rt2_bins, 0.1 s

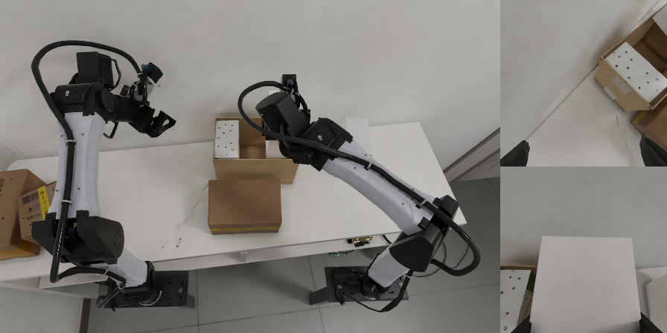R 378 -59 317, 82 -2 -57, -1 -100 3, 66. L 396 258 309, 48 -44 -75, -66 -75 2, 91. Camera -83 45 920, 46 -3 -89, -3 -100 2

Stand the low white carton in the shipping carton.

0 130 128 122 128 129 128 88 128 128 128 128 128 128 0
